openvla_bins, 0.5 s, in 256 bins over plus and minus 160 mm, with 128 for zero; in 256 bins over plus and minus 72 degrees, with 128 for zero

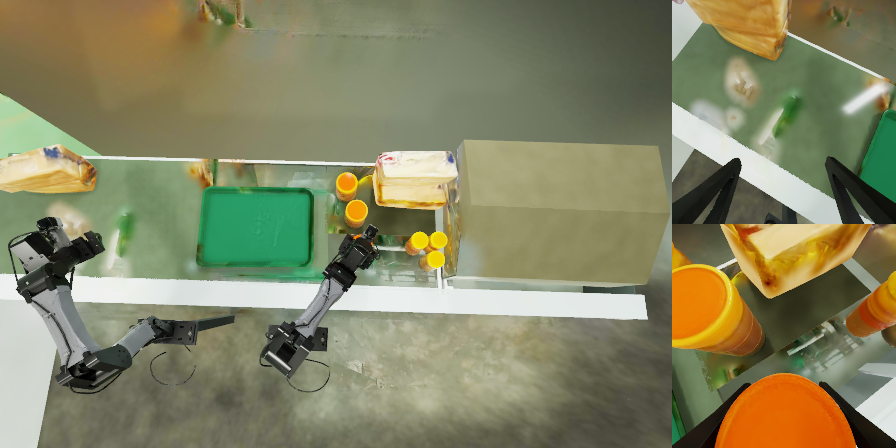R 92 68 1173, 34 -36 87, 83 55 -10, 71. L -756 59 1022, -27 -31 91, 89 -44 11, 92. Camera 1262, 1 -22 -98

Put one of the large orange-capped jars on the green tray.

72 114 81 128 124 110 124 128 128 128 128 128 128 254
